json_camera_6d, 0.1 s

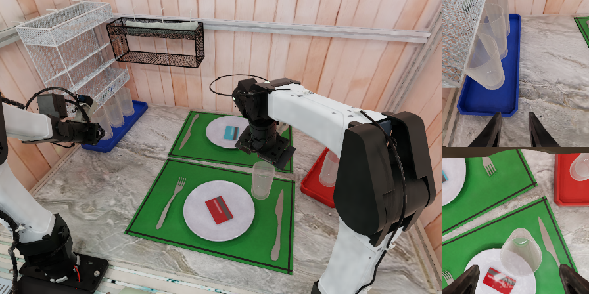R 120 30 675, 18 49 85, 80 42 -42, 91. L -417 -49 844, 15 -6 99, 98 14 -14, 30. Camera 627, 0 -75 -67
{"right": {"position": [0.120, 0.030, 0.675], "rotation": [0.565, -0.762, 0.317, 0.804, 0.422, -0.418], "gripper": 0.091}, "left": {"position": [-0.417, -0.049, 0.844], "rotation": [0.129, -0.989, -0.075, 0.981, 0.139, -0.138], "gripper": 0.030}}

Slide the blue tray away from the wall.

{"right": {"position": [0.122, 0.015, 0.646], "rotation": [0.563, -0.762, 0.321, 0.804, 0.416, -0.425], "gripper": 0.092}, "left": {"position": [-0.415, -0.041, 0.860], "rotation": [0.164, -0.986, -0.030, 0.969, 0.166, -0.180], "gripper": 0.030}}
